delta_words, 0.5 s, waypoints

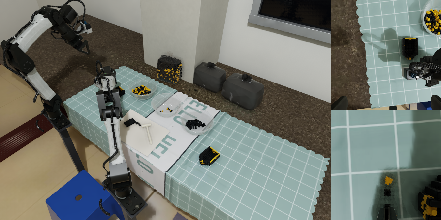R -360 898 1044, -37 87 33, 68 0 74, 4. L -443 611 1126, 33 89 31, 71 -2 -70, 94. Camera 921, 0 69 73, 100 0 0

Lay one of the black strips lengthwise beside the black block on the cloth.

R down 7 away 2 tipaway 0 close 4 L right 0
